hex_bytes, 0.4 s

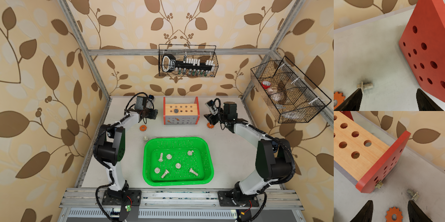R 262 726 567, -40 57 72, 79 -18 59, 50. L -115 758 616, 28 71 65, 92 0 -40, 79. Camera 875, -1 77 63, 100 1 0

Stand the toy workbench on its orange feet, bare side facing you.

8C66D27247908BB5567977F484E5B58CF6FF727279
